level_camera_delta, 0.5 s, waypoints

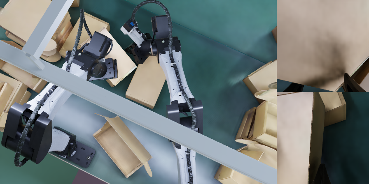R -38 1002 407, -71 67 20, 53 33 78, 0. L -114 985 314, 17 97 19, 98 -19 8, 69. Camera 1063, 0 97 24, 100 0 0

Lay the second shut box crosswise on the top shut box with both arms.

R484495488500498502501 L513492516505501496499
